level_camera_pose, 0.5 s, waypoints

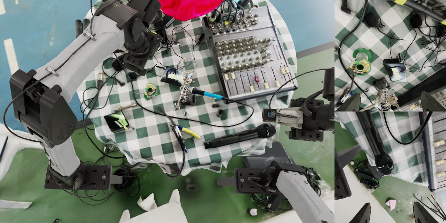R 345 629 163, -6 98 18, 10 -18 98, 56. L -55 651 366, 19 97 13, 42 -20 88, 78. Camera 803, 0 96 29, 100 0 0
R586657291494598518510482598056 L486663341519597513542480588078

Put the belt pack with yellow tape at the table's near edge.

R586657291494598518510482598057 L495672342523597510530483594077
